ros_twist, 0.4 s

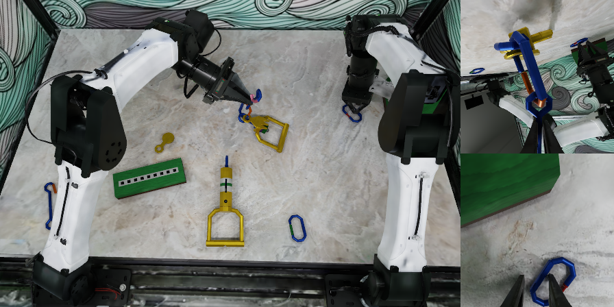R 462 -340 20, -10 -25 -96, -91 42 -1, 24. L 395 -39 135, -31 -85 -43, 85 -45 27, 6. Camera -2 -18 698, 42 3 -91, 2 -100 -2

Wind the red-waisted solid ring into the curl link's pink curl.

right_twist: {linear: {x: 0.002, y: 0.000, z: 0.000}, angular: {x: 0.00, y: 0.01, z: 0.00}}
right_gripper: {position: 0.024}
left_twist: {linear: {x: 0.000, y: 0.000, z: 0.000}, angular: {x: 0.00, y: 0.00, z: 0.00}}
left_gripper: {position: 0.000}
